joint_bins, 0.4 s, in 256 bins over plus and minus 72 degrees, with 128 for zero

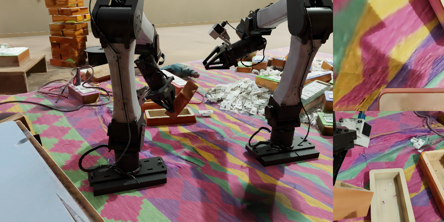R joints -4 76 56 -50 -62 -71, 271 -100 214, 23 87 -43, 97 -23 6, 40. L joints -25 83 52 -51 27 -73, 203 48 94, -8 -46 -88, 71 -64 28, 11. Camera -664 317 462, 89 -26 -38, -28 -96 0

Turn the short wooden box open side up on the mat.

128 128 128 128 128 128 108 106 124 125 137 94 141 0
